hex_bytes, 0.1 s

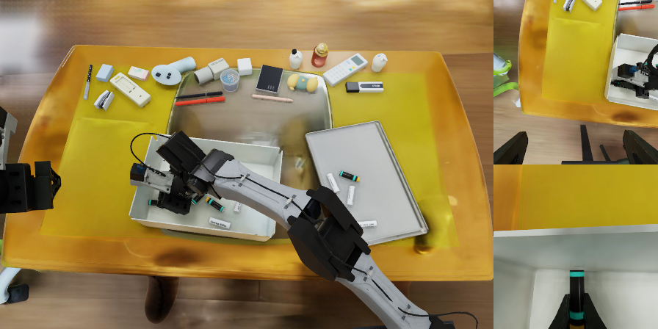R -202 795 288, -63 77 -8, 9 18 98, 13. L -347 510 216, -4 88 47, 100 1 6, 92. Camera 818, 0 90 44, 100 0 0

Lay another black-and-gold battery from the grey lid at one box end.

800800800800800800FFF800800800800800800000
